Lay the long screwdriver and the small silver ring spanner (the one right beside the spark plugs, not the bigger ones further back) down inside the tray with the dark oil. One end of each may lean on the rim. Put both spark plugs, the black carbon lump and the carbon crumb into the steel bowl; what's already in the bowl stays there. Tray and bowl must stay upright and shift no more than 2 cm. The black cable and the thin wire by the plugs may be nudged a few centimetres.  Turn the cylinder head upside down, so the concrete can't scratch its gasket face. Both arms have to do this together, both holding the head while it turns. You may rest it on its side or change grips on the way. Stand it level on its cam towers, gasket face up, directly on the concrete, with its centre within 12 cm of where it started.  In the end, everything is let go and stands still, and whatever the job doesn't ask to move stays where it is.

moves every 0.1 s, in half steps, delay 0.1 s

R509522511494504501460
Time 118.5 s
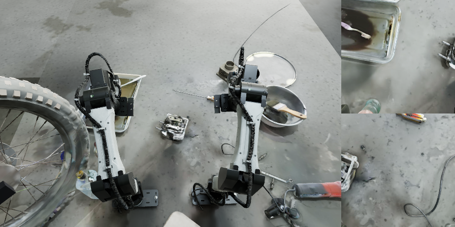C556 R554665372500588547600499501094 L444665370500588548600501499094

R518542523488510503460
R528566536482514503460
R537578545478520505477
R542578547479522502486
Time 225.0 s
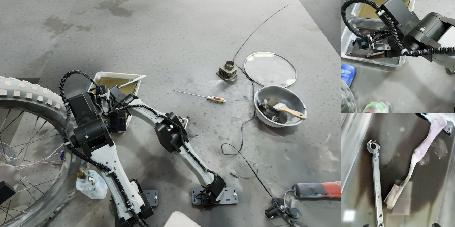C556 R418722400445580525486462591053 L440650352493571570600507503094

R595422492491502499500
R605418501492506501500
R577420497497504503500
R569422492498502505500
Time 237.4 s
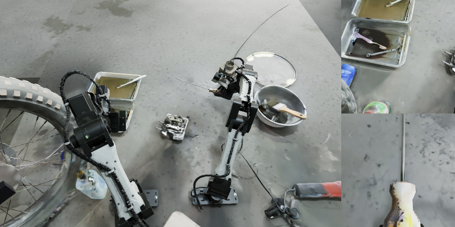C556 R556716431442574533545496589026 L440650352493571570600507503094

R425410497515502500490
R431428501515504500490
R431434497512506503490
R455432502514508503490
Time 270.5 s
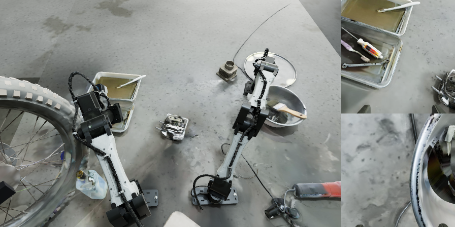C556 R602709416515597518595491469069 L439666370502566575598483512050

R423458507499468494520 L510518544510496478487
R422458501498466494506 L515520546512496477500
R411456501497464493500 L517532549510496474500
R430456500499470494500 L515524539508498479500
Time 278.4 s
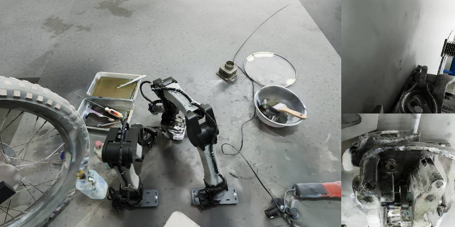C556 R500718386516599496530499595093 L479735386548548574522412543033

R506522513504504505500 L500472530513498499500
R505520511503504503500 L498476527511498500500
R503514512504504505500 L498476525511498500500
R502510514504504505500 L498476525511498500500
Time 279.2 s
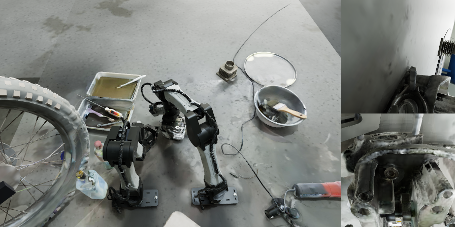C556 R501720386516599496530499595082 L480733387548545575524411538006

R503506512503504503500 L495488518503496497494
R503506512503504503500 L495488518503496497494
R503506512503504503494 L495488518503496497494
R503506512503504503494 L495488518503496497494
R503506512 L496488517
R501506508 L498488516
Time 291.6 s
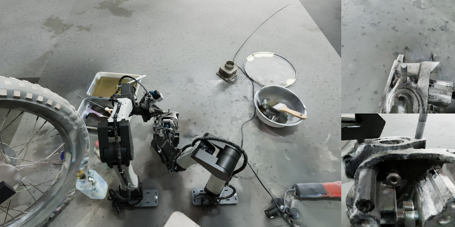C556 R489720378497530595600505502074 L485703391582554521528495404006

R511440504540530498490 L527428462546544469494
R510448502536528498490 L524438466544538470494
R514460498529522496490 L524448470539530470495
R518472497524520494490 L524456474535526470494
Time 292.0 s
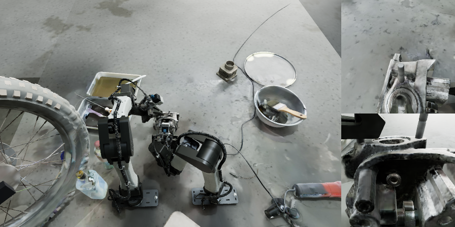C556 R489722378503522598600504496074 L485704390584552516517503402006

R521474493519516494490 L524460474530522469494
R520478491517516493490 L524466474526518469494
R518474492517514495490 L523464477523516468494
R518476492515514496490 L523466477521516469494
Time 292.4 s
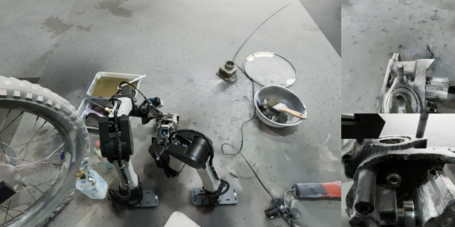C556 R488725378504518598600503495074 L485707389585550516514508401006

R515480494514514498490 L525474476520516472494
R513486494513514501490 L524482479519516472494
R513486494512514502490 L524482479518514475494
R514492496509512501490 L524488479516514476494
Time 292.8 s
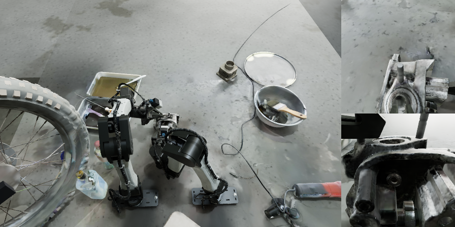C556 R488726378506515599600501494073 L485707389586548516514509401006

R513498494505512502490 L524494479514514477494
R513504494503510501490 L523498477513514479494
R515506494503510501490 L523500477511514480494
R515510496500510500490 L526506476508514483494
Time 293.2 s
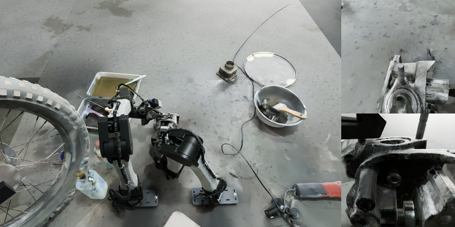C556 R488726378507512599600501493073 L485707389587546517514510401006

R517512495498510496490 L529510472503514488494
R517512495497508497490 L529510472503514488494
R517512495497508497490 L529510472504514489494
R517514493497508497490 L528510473504514489494
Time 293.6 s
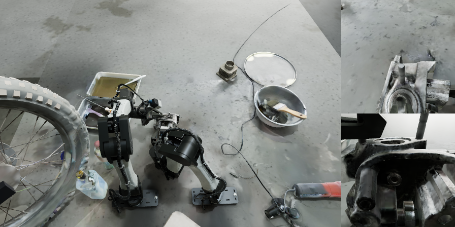C556 R488726379508512599600501492073 L485707389588545517514510402006

R517512493497508497490 L528510473504514489494
R517514493497508497490 L527510471504514489494
R517514493497508497490 L527510471504514489494
R517512493497508497490 L527510471504514489494
R517512493497508497490 L527510471504514489494
R517514493497508497490 L529510470504516489494
R517512493497508497490 L529510470504514489494
R517512493497508497490 L527510471504514489494
R517514493497508497490 L527510471504514489494
R517514493497508497490 L529510470504516489494
R517512493497508497490 L529510470504516489494
R500500500500500500490 L500500500500500500494
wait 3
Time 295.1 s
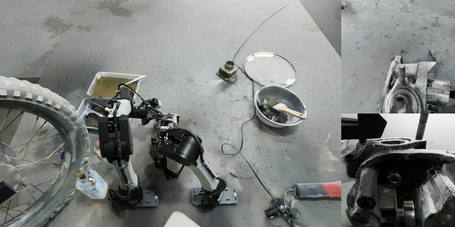C556 R488725379508512599600501492073 L485707390587545518515509402006

hold
R502502499500502500522 L501500497503502501529
R502502499499502498522 L501500497503502501529
R502500499500502500519 L502500495502504499521
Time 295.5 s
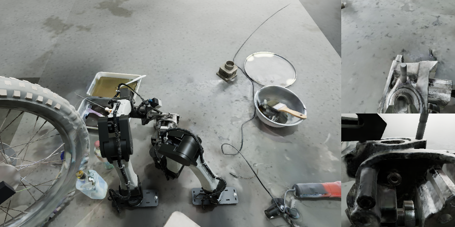C556 R489727379508513599600498492083 L485707391587546519516511402023

R492478497506500508500 L504500485496504495500
R487468495508500514500 L505500482494504496500
R488466497508500514500 L505500482494504496500
R489466496508500514500 L505500482494504496500
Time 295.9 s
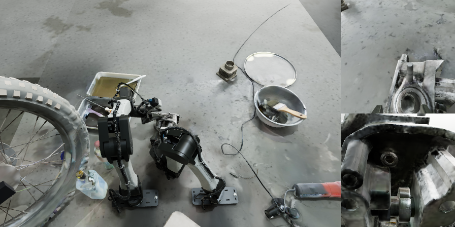C556 R490730379509516598599493492093 L485707392587546520516513402034

R488464497509500516500 L505500482494504496500
R488462497511500515500 L505500482494504496500
R488460497512500517500 L506500484496504495500
R489460496512502517500 L504500485496504495500
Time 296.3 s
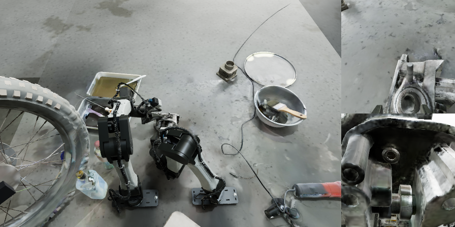C556 R490731379508516598599492493093 L485707392587546520516513402034

R489460496512502517500 L504500485494504496500
R489460496512502517500 L504500485494504496500
R489460496512502517500 L504500485494502496500
R489460496512502517500 L504500485494502496500
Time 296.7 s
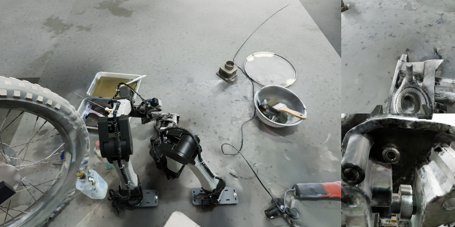C556 R490731379508516598599492493093 L485707391587546520515514402034

R490460498511502515500 L504500485492502497500
R493462499511502515500 L504500485492502497500
R495466498508502514500 L504500485494502496500
R495468498507502512500 L504500485494502496500
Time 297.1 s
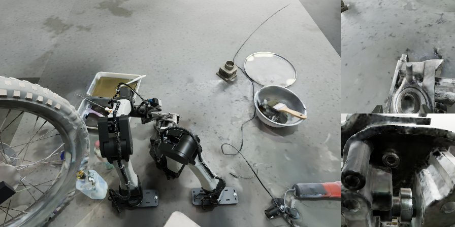C556 R490730379508515598600495493093 L485707391587546520515514402034

R495470498507502512500 L504500485492502497500
R495472498507502510500 L504500485492502497500
R495472498508502508500 L504500485494502496500
R495472498508502508500 L504500485494502496500
R495472498508502508500 L504500485492502497500
R495474498506502508500 L504500485492502497500
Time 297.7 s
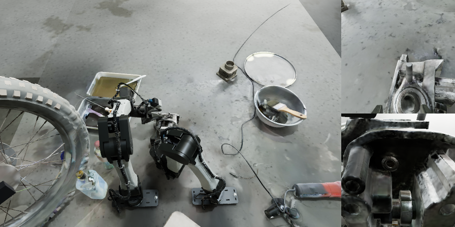C556 R490729379508515599600496492093 L485707391587546520515514402034

R495474498506502508500 L504500485492502497500
R497476497506502508500 L504500485494502496500
R497480497505502507500 L504500485492502497500
R498482496504502505500 L504500485492502497500
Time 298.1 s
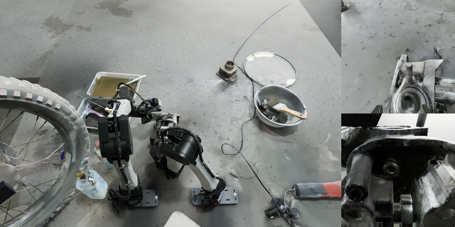C556 R489728379508514599600497492093 L485707391587546520515514402034

R498484496504502505500 L504500485492502497500
R498484496504502505500 L504500485494502496500
R499484498504502505500 L504500485494502496500
R498484496504502505500 L503500488494502496500
R499484498504502505500 L503500488494502496500
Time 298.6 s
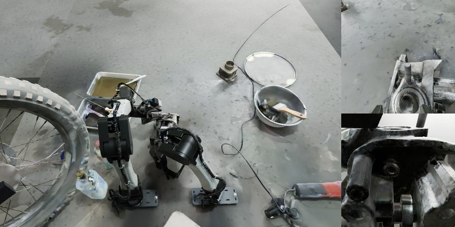C556 R489728379508514599600498492093 L485707391587546519515513402034

R499484498504502505500 L503500488494502496500
R499484498 L504500489494502496500
R499486498 L503500492
R498486496 L504500494
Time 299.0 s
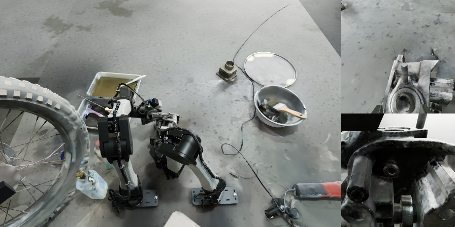C556 R489728379508514599600498492093 L485707390587546518514511402034

R498486496 L503500497
R499488498
R499488498
R499488498
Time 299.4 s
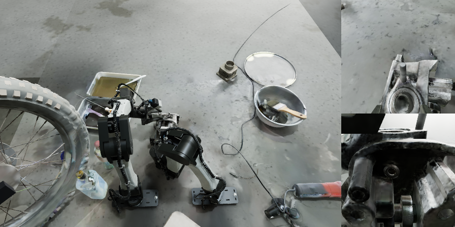C556 R489728379508513599600499492093 L485707390587546518514511402034

R499488498
R499488498
R499488498
R499488498
R499488498
R499490498 L500500500500500500500
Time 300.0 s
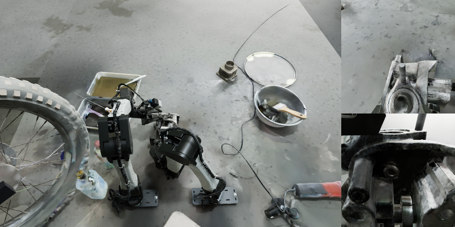C556 R489727379508513599600499492093 L485707390587545517514511402034

R499492498
R499496498
hold
hold
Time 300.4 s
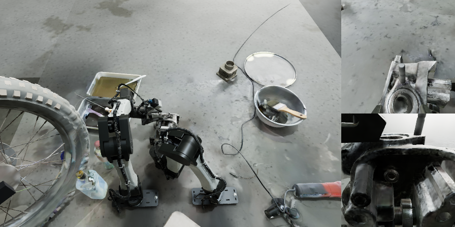C556 R489726379508513599600500492093 L485707390588545517514510402034

hold
hold
hold
R500500500
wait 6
R496504486496496495500 L489492496498500501500
R491506473494494492500 L479486492494498501500
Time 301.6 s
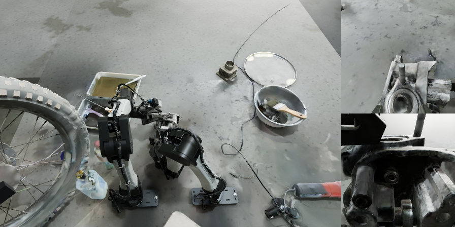C556 R489726379508512599600500492093 L485707389588545517514510401034

R477506457491484489500 L467472499496496502500
R472510449487478486500 L457462506501494502500
R466510441485470485500 L451450512503492503500
R456510434483462486500 L449444513503492503500
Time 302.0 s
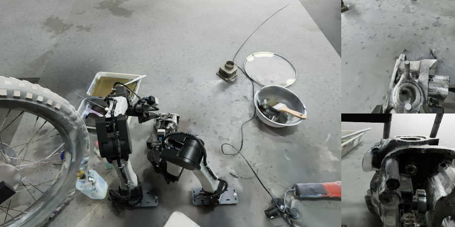C556 R483724372499514599600499501093 L480701391587545520516512402034

R445510443479454487500 L450440515503490503500
R435512454475448487500 L449438513502488504500
R435504491475452491460 L456448510499488503500
R435498515473456494460 L459454507496490502500
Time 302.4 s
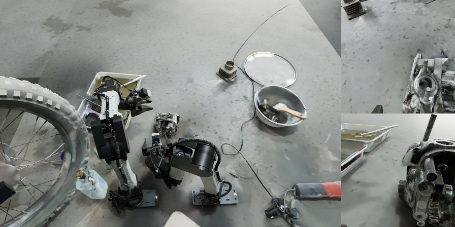C556 R475720365479519596598499522076 L472691395585546528522517404034

R439498526476462495460 L471466504494492501500
R451484543480470500477 L477476501494492501500
R460476548486474502486 L482486499492494501500
R468470551488478503500 L482488499492494501500
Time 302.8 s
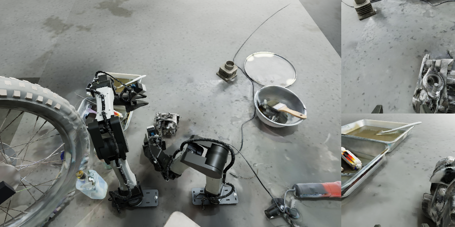C556 R470716370469525592595504531034 L468686396584546530525517405034

R472460556493480505500 L483486501494494501500
R477454558493480505500 L483488501493494499500
R482454554495482504500 L485492500491494499500
R487450556497480503500 L486492502491494499500
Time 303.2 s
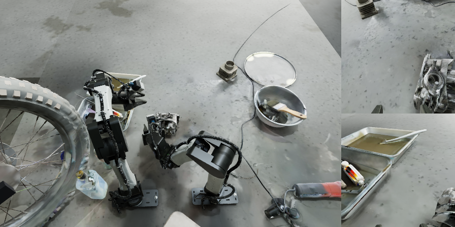C556 R468708382464525590593510535033 L466683397583546531527516405034

R491446556497478503500 L487492501491492499500
R494452553497478503500 L487494499491492499500
R502448551499480503500 L487494501488492498500
R506444550500480504500 L487492501488492498500
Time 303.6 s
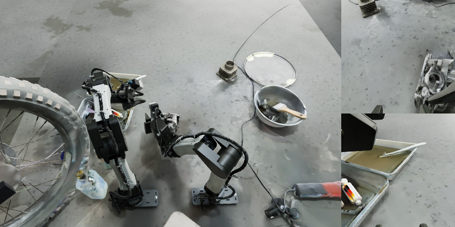C556 R470700391460523589592514538033 L465682397582547532528515405034

R511444550500482504500 L488492503488494498500
R517442549502484504500 L487498501488494498500
R522444545503486503500 L490500502488494498500
R512462528510482483500 L491502499452472484500
